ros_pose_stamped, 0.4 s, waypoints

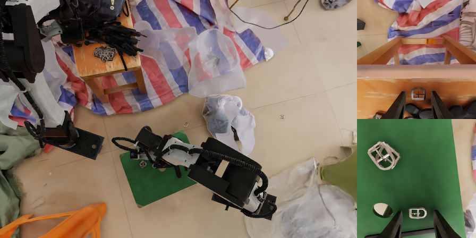R 53 1 294, -3 4 -100, 93 38 -1, 41. L 331 418 405, -1 0 -100, 85 53 -1, 34. Camera -4 4 1239, 22 -2 -98, 32 -94 9
right_pose: {position: {x: 0.0534, y: 0.0014, z: 0.2940}, orientation: {x: -0.557, y: -0.830, z: -0.010, w: 0.024}}
right_gripper: {position: 0.0414}
left_pose: {position: {x: 0.3307, y: 0.4175, z: 0.4053}, orientation: {x: -0.484, y: -0.875, z: 0.004, w: 0.006}}
left_gripper: {position: 0.0341}

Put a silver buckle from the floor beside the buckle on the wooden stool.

right_pose: {position: {x: 0.0541, y: 0.0050, z: 0.3018}, orientation: {x: -0.556, y: -0.831, z: -0.010, w: 0.024}}
right_gripper: {position: 0.0421}
left_pose: {position: {x: 0.3342, y: 0.4185, z: 0.4126}, orientation: {x: -0.483, y: -0.875, z: 0.004, w: 0.006}}
left_gripper: {position: 0.0350}
